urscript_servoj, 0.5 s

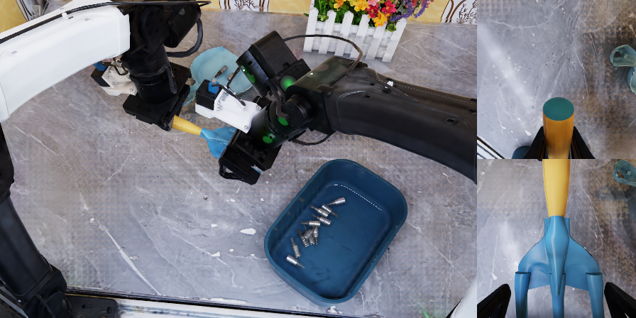R joints 47 103 76 -37 -14 -21, 269 35 125, 14 47 -87, 94 -33 -2, 91. L joints -26 100 83 -67 0 -96, 311 157 141, 10 -4 -99, 94 -33 10, 23. Camera -118 -4 726, 52 5 -85, 9 -100 -1
servoj([0.8139, 1.7966, 1.3278, -0.6371, -0.2394, -0.3613]) # right
rq_move(4) # right
servoj([-0.4554, 1.7476, 1.4489, -1.1655, -0.0066, -1.6720]) # left
rq_move(191) # left

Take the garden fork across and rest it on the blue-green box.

servoj([0.8242, 1.7953, 1.3277, -0.6076, -0.2170, -0.3610]) # right
rq_move(0) # right
rq_move(255) # left
